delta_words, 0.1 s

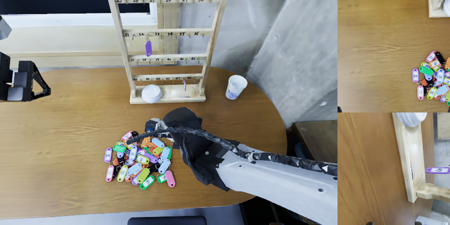R 49 462 281, -6 59 81, 16 -79 59, 36. L -274 238 209, 0 89 46, 100 0 2, 93. Camera 548, 1 83 56, 100 -1 0

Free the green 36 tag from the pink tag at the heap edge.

R left 1 down 10 near 34 tipnear 13 ccw 10 tipright 1 close 1 L right 0 open 1
